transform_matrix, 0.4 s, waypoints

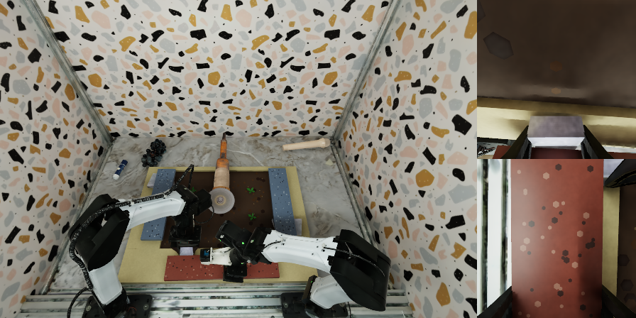R 109 -28 58, -3 42 -90, 100 1 -3, 76. L 168 109 46, -32 5 -95, 3 -100 -6, 47. Camera -125 -61 897, 64 -2 -77, -2 -100 1
right matrix: 0.002 1.000 -0.028 0.109 0.905 0.010 0.425 -0.028 0.425 -0.026 -0.905 0.058; gripper: 0.076
left matrix: 0.947 0.032 -0.321 0.168 0.050 -0.998 0.049 0.109 -0.318 -0.062 -0.946 0.046; gripper: 0.047

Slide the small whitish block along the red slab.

right matrix: -0.004 1.000 -0.014 0.113 0.886 0.010 0.463 -0.019 0.463 -0.010 -0.886 0.066; gripper: 0.066
left matrix: 0.948 -0.005 -0.320 0.166 0.008 -0.999 0.039 0.133 -0.319 -0.039 -0.947 0.051; gripper: 0.035
